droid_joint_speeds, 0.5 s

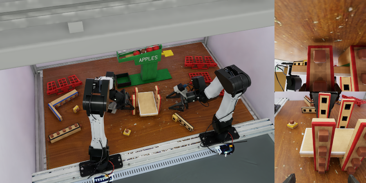R joints 11 90 18 33 -67 -39, 231 -114 74, 15 95 -26, 99 -15 1, 71. L joints -19 102 61 -42 45 -103, 265 86 66, -16 -69 -70, 98 -19 -4, 31. Camera -598 311 1164, 65 -19 -74, -27 -96 1

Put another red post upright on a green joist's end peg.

[0.22, 0.24, 0.03, 0.44, 0.16, 0.27, 0.21, -0.03, -0.06, -0.13, 0.20, -0.02, -0.11, 1.00]
